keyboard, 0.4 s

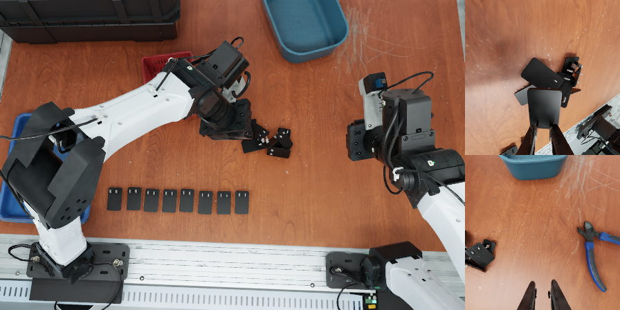R 257 724 256, -9 82 57, 98 -1 17, 16. L 39 786 258, 48 87 -13, 87 -49 -5, 15. Camera 855, 2 96 26, 100 -2 0

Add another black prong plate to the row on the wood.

R> x1 L> r1 x6
